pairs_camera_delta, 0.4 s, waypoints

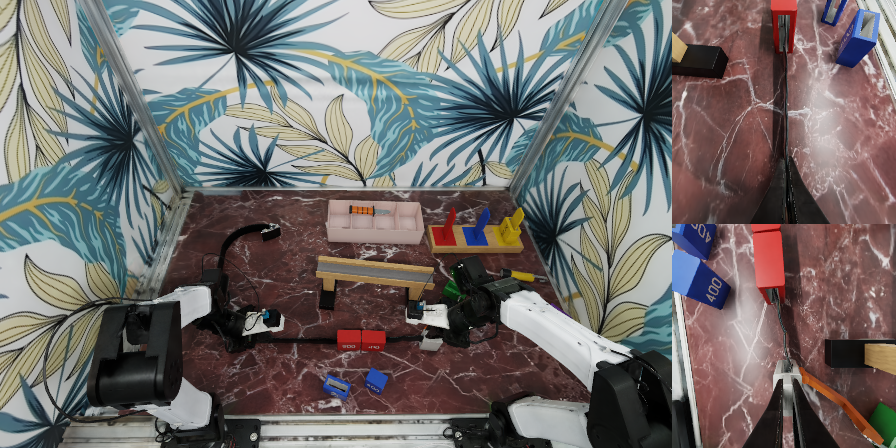R 223 257 818, -43 53 73, 11 -77 63, 8. L -164 281 848, 65 49 58, -2 77 -64, 3. Camera 865, 1 -63 -77

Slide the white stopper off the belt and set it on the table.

R: position x=+26 y=+3 z=-5 rotation rx=-0.4 ry=-0.8 rz=-1.5 grip=-8 | L: position x=+0 y=+0 z=+0 rotation rx=+0.1 ry=-0.1 rz=+0.1 grip=-3
